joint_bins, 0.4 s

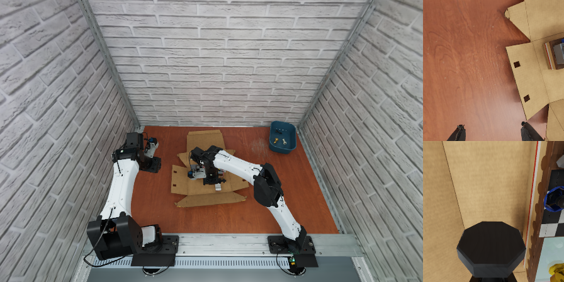R joints 53 133 119 -76 3 -37, 279 55 77, 4 -3 -100, 100 1 4, 18. L joints 10 74 70 -62 8 18, 294 327 202, 41 -7 -91, -18 -98 -1, 47. Camera -124 64 901, 63 -1 -78, 0 -100 1

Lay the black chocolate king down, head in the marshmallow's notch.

128 130 121 137 128 126 33 128 128 128 128 128 128 128
